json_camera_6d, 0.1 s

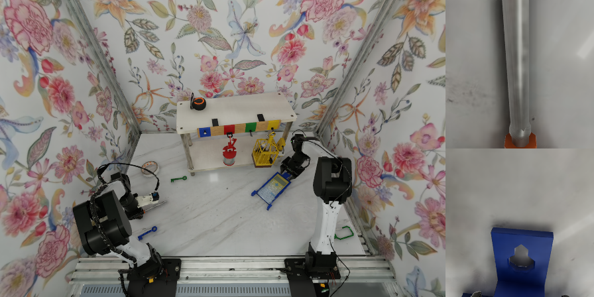R 332 141 993, -16 67 73, 68 61 -41, 49. L -388 298 879, 1 64 77, 48 67 -57, 44. Camera 878, -1 -64 -77
{"right": {"position": [0.332, 0.141, 0.993], "rotation": [0.718, -0.423, 0.553, 0.676, 0.612, -0.410], "gripper": 0.049}, "left": {"position": [-0.388, 0.298, 0.879], "rotation": [0.879, -0.374, 0.295, 0.477, 0.671, -0.568], "gripper": 0.044}}

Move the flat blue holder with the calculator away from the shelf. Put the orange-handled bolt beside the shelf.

{"right": {"position": [0.332, 0.141, 0.993], "rotation": [0.718, -0.423, 0.553, 0.676, 0.612, -0.410], "gripper": 0.050}, "left": {"position": [-0.388, 0.298, 0.879], "rotation": [0.879, -0.374, 0.295, 0.477, 0.671, -0.568], "gripper": 0.044}}
